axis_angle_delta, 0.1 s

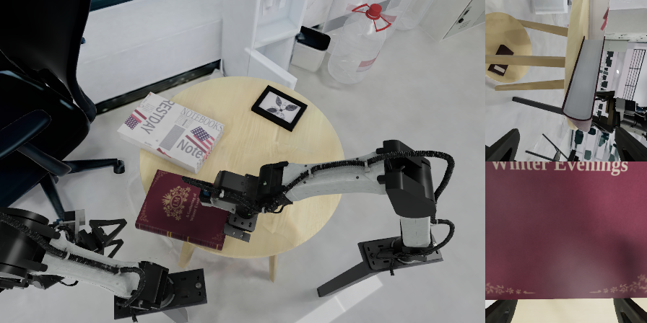R 153 108 37, 13 22 -97, 92 -40 3, 94. L 154 399 25, 49 -80 -34, 19 -28 94, 94. Camera -136 211 879, 46 -16 -87, -18 -98 8

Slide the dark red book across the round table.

right position: 0.6 0.9 -0.9; rotation: -0.24 0.32 0.92 7.0
left rotation: -0.96 0.27 0.00 0.1
